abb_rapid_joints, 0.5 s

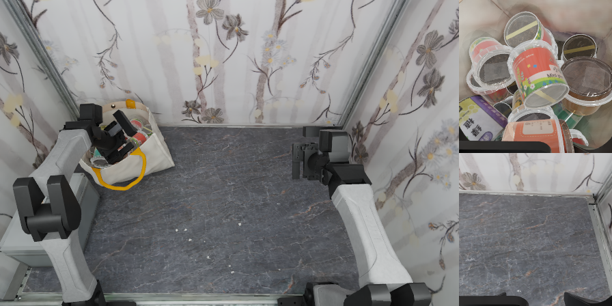R joints 1 72 71 -41 0 -1, 336 -303 230, 75 1 -67, 2 -100 1, 74. L joints 5 117 103 -45 13 57, 495 342 127, 51 -19 -84, -74 -60 -32, 61. Camera -122 -46 895, 62 -3 -78, -2 -100 2
T_ROB_R: MoveAbsJ [0.7,71.7,70.5,-40.5,0.3,-0.9], vmax, fine, tool0;
T_ROB_R: g_MoveTo 73.6;
T_ROB_L: MoveAbsJ [4.7,116.8,102.9,-45.5,13.4,56.7], vmax, fine, tool0;
T_ROB_L: g_MoveTo 60.8;

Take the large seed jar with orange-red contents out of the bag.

T_ROB_L: MoveAbsJ [1.2,114.3,120.5,-60.2,14.2,54.4], vmax, fine, tool0;
T_ROB_L: g_MoveTo 19.5;
